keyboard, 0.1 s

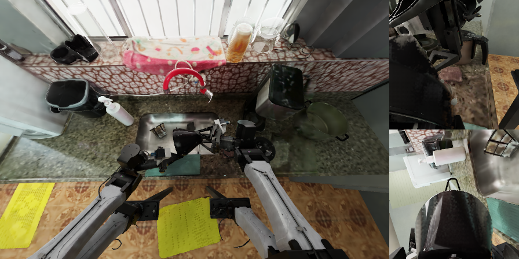R 34 467 152, -93 26 27, 21 96 -20, 94. L -55 486 74, 96 19 21, 21 -2 -98, 4. Camera 675, 1 92 38, 100 -1 0

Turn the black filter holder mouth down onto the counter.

L> x4
